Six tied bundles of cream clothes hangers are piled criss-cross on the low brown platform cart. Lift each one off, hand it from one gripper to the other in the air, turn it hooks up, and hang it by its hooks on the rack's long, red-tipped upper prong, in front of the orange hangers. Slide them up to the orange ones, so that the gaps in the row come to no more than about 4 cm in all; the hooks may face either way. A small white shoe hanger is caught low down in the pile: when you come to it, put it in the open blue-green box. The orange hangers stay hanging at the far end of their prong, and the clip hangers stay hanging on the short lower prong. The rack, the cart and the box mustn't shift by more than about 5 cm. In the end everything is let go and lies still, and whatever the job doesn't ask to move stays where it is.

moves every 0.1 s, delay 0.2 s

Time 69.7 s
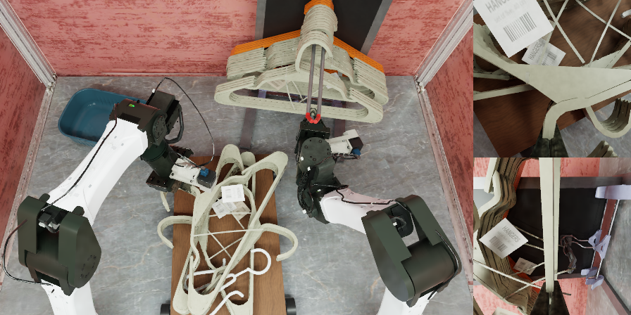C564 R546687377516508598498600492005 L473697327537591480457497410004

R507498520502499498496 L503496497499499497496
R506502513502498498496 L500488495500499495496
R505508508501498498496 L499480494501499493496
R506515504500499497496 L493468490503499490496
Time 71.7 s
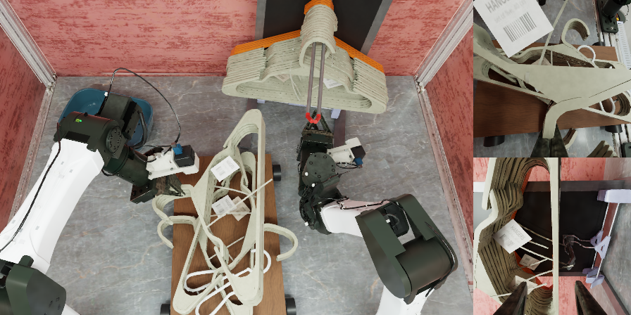C564 R548685368514500599500600500050 L474675316566574487505479402004

R499480471498484485500 L525454480477482486496
R498482473498482482500 L525452481477483486496
R499486474497481480500 L524448482478483486496
R498488475496480478500 L524444482479484486496
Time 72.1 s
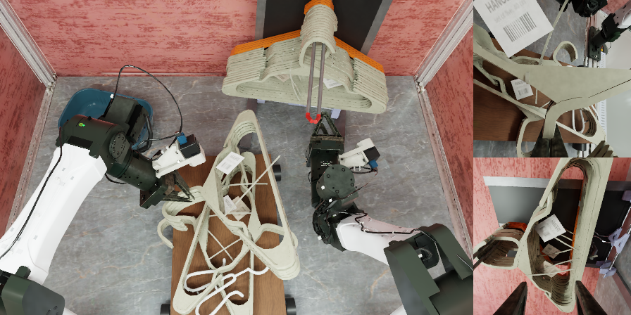C564 R548671359503492600507599508050 L479670312571568483522455413004

R495488475496478477500 L524441481480485486496
R493489475496477476500 L523440481480485486496
R492493475496477476500 L522440480479486487496
R491495475496477476500 L521439480479486487496
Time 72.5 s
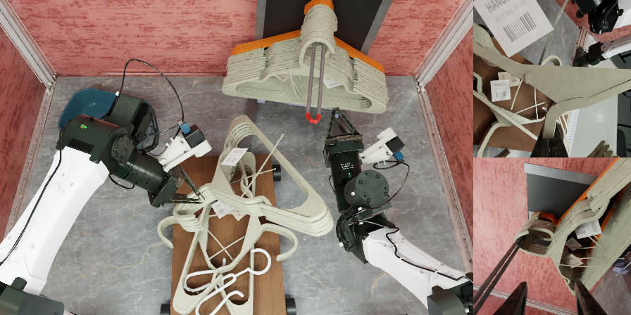C564 R550656353486484598520596518050 L485662308576562481535436431004

R490494476497476476500 L520438480479487487496
R489488475498476477500 L520437479479487488496
R488483474500475477500 L519435479480488488496
R486483472500475478500 L519434479480488488496
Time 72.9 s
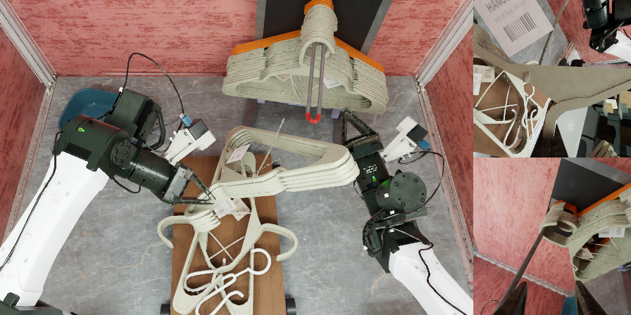C564 R552646346467484593535590528050 L490652305581555480543421456004

R485486471500476479500 L518434479481489488497
R485489470500476480500 L518435480481489488497
R485490470501477480500 L518434481482489488497
R487489470501478481500 L518434482483489487497
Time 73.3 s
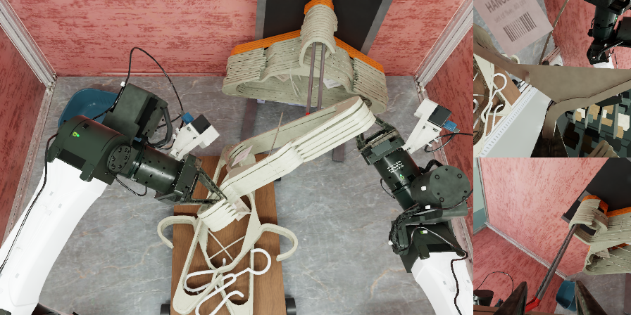C564 R551633339447484584544579543050 L496641300584550478547413485004

R487489469502478482500 L517434483484489487497
R488490470502479484500 L517434483485489487497
R489492470502480485500 L517433484486489487497
R489494472502481487500 L516435485487489487497
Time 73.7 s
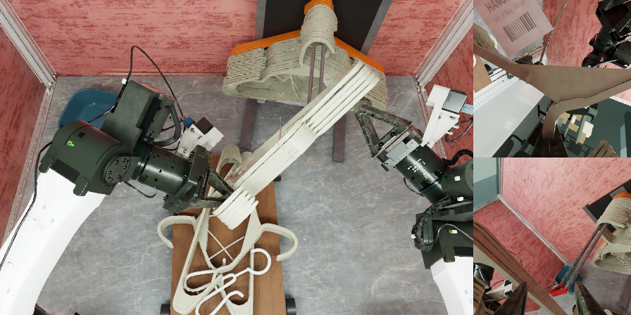C564 R549622332431487571548566558050 L501632297587544479547413515004

R490496475501483488500 L514437487488489488497
R491499479500484490500 L512441489490490488497
R493502483499486491500 L512443491493490489497
R495506487498488493500 L511449493496491489497
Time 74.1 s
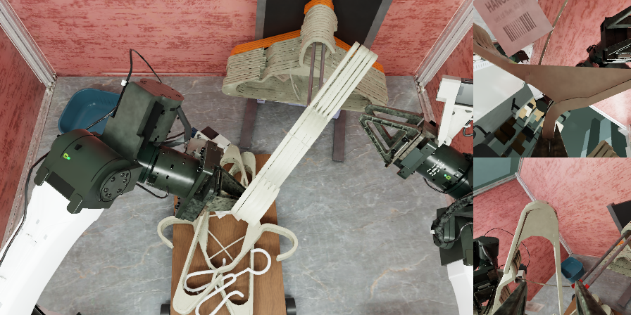C564 R546614324420490559545554571050 L507622293590538479543420541004

R495508490497490494500 L509453494499492489497
R497511494495493496500 L506461498504494489497
R499513497494496498500 L502465500508496489497
R500515499493497499500 L499466501511497489497
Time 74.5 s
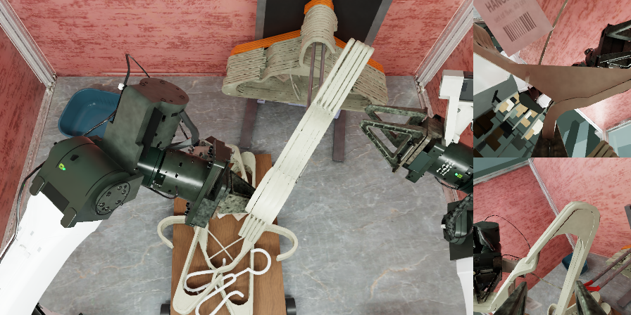C564 R545611321414492551542547577050 L511618290591535480540428556004

R501515500493498500500 L499466500513499489497
R501515500493498500500 L498467500514499489497
R501514500493499500500 L498467500514499489497
R501514501493499500500 L499471500514499489497
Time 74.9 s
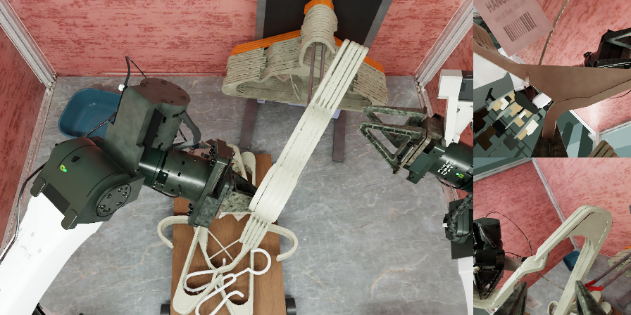C564 R544611321414493550541547578050 L511616291592534481539429558004

R501514501493499500500 L499471500514500489497
R501514501493499500500 L499471500514500489497
R501514501493499500500 L499471500514500489497
R501514501493499500500 L499471500514500490497
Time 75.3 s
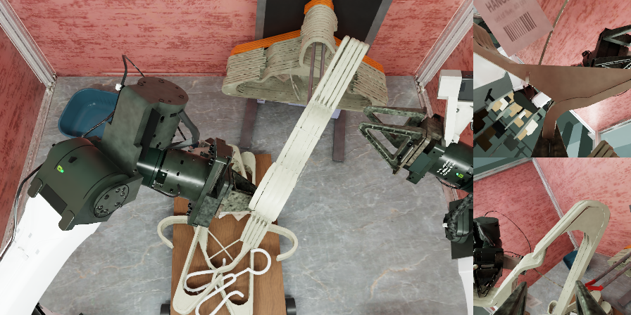C564 R544611321414493550542547578050 L511616291592534481538428558004

R501514501493499500500 L499471500514500489497
R501513501493499500500 L499471500514500489497
R501513501493499500500 L499472500514500490497
R501513501493499500500 L499472500513500490497
R501513501493499500500 L499472500513500490497
R501512500494499500500 L499472500513500490497
R501512500494499500500 L499472500513500490497
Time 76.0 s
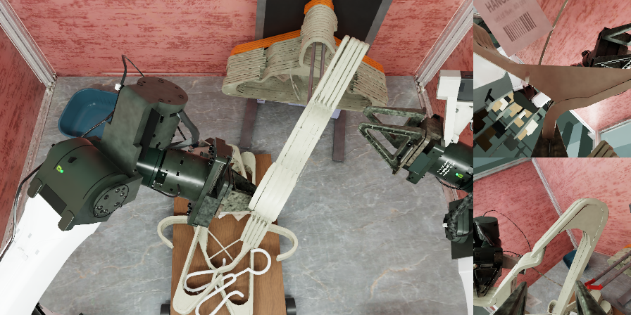C564 R544611321414494550542547578050 L511616291592534481538428558004

R501512500494499500500 L499472500513500490497
R501512500494499500500 L499474500513500490497
R501512501494499500500 L499478500512500491497
R501512500494499500500 L499482500510500493497
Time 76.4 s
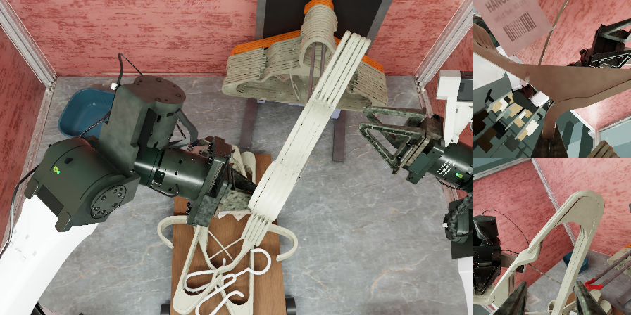C564 R544611321414494550542547578050 L511614291593532482536426556004

R501511500494499500500 L499486499508500494497
R501511500494499500500 L499488500507500495497
R501510500495499500500 L499488500507500495497
R501509501495499500500 L499488499507500495497
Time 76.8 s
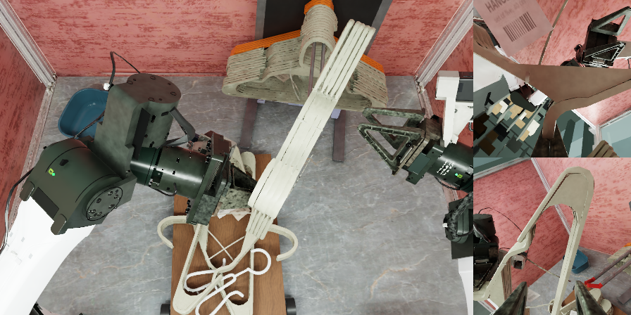C564 R544612321414494550541548577050 L511612291594531483535423554004

R501509500496499500500 L499488499507500495497
R502509500496499501500 L499488499507500495497
R502509500496499501500 L498489499507500496497
R501509501495499501500 L498489499506500496497
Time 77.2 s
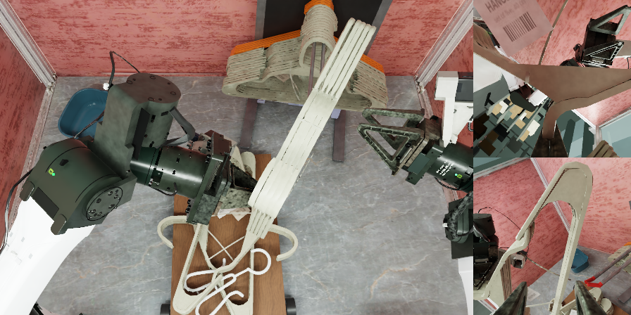C564 R544612321413495550541548577050 L511612291594530483535423554004

R501510501495499501500 L498490499506500496497
R501510501494499501500 L499490499505500496497
R501510501494499501500 L499491500505500496497
R501511501494499501500 L499491500505500497497
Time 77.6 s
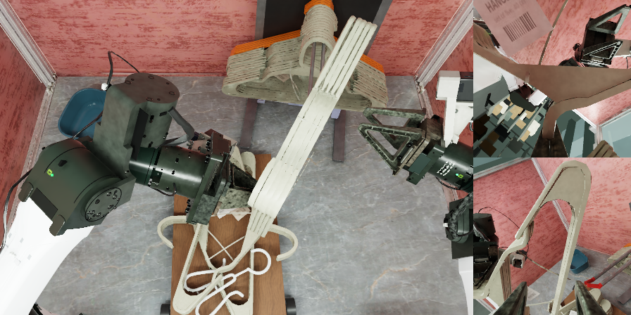C564 R544612321413494550541547578050 L511611291594530484534422553004

R501510501494499501500 L499492500505500497497
R501511501494499501500 L499493500504500497497
R501510501494499501500 L499494500504500497497
R501510501494499501500 L499494500504500497497
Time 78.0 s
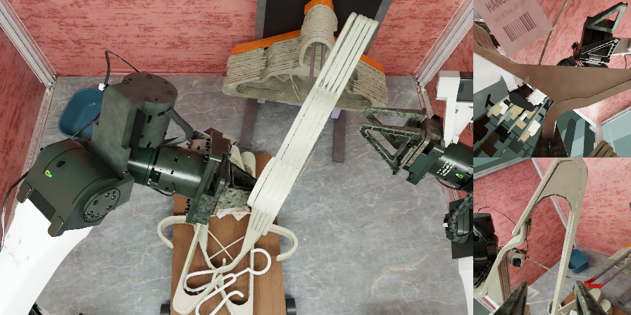C564 R544612321413494550541547578050 L511610291594529484533421552004

R496515504493499501500 L499494500504500497497
R491519506492499502500 L499494500504500498497
R483525512491500503500 L499495500504500498497
R479531517489500504500 L499495500503500498497
R480530520490502504500 L499495500503500498497
R484525521491503503500 L499495500503500498497
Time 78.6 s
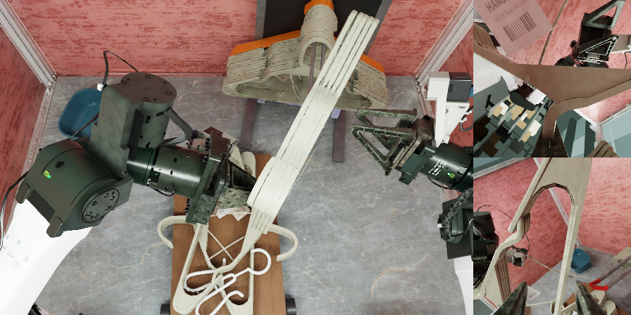C564 R539614321412494547538550578050 L511610291594529484533421551004

R485517519493504502500 L499495500503500498497
R485512517495504502500 L499495500503500498497
R487510515496503501500 L499495500503500498497
R489508514497503501500 L499496500503500498497
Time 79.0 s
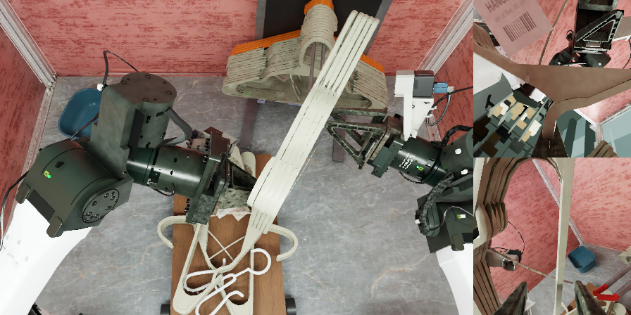C564 R533619326412495547537555575050 L511610291594529484533421551004

R495506510497503500460 L500497500
R498503506498503500460
R501501503499502500469
R502504504498502500489 L501502501
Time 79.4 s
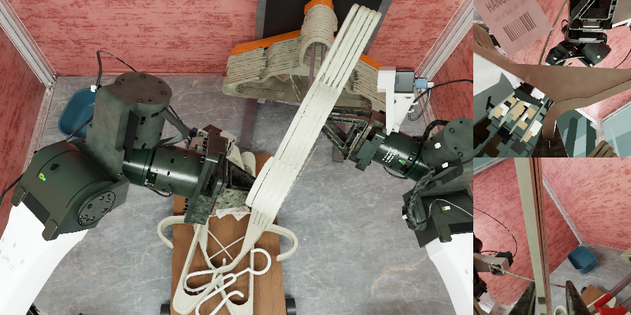C564 R529619328412495548537556574011 L511608291595527485531419549004

R502507504497502500500 L501502500
R502507504496502500500 L501502500
R502507504496502500500 L501502500
R502507504496502501497 L501502500
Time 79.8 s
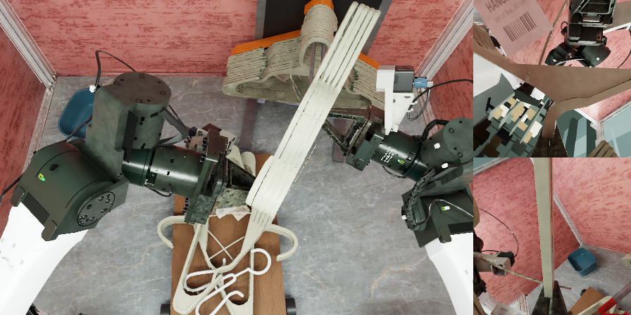C564 R529619328412494548538554576004 L511608291595528485531418549004

R502507504495502501497 L501502500
R502507503495502501498 L501502500
R502507503495502501498 L501502500499500500537
R502507504495502501498 L500502500499500500537
R502506503495501501498 L500504500497500502525
